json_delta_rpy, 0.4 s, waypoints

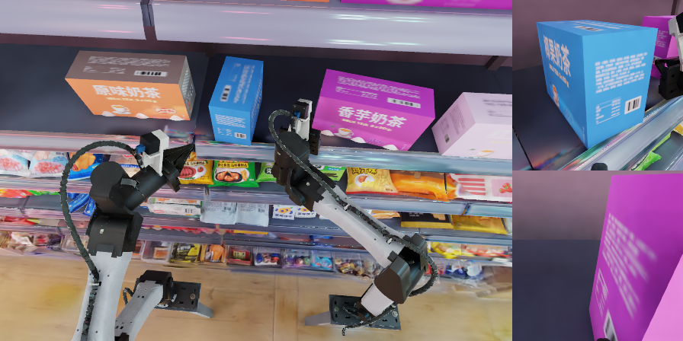R 415 -82 317, 93 -37 -2, -36 -92 16, 0. L 275 206 344, 79 -62 -1, -62 -79 1, 0. Camera -81 27 894, 49 3 -87, 8 -100 1

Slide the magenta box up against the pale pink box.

{"right": {"position": {"x": -4.4, "y": -5.4, "z": 5.8}, "rotation": {"roll": 0.5, "pitch": -0.4, "yaw": -0.4}}, "left": {"position": {"x": 0.0, "y": 0.0, "z": 0.4}, "rotation": {"roll": 0.0, "pitch": -0.2, "yaw": 0.4}}}
